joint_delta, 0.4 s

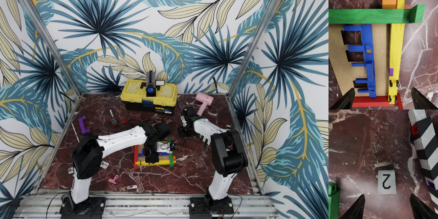R joints 15 103 65 -33 1 1, 373 -209 50, 29 7 -95, 24 -97 0, 64. L joints -54 116 92 -64 0 32, 229 -18 77, 1 -4 -100, -100 -5 0, 81. Camera -109 -63 898, 62 -1 -79, 0 -100 2

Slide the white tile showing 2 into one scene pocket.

R499518498523499500501 L500500499500500500501
